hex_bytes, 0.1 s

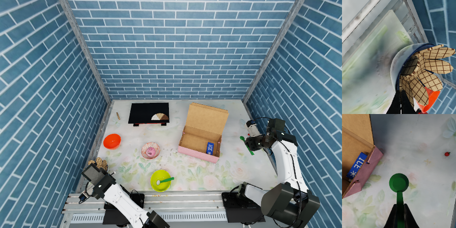R 428 709 389, -13 88 45, 96 1 27, 11. L -359 812 238, -43 81 40, -63 -58 52, 2. Camera 889, 1 77 64, 100 -1 0

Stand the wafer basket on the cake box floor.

800800800800800800FFF80080B7F6800800800FFF
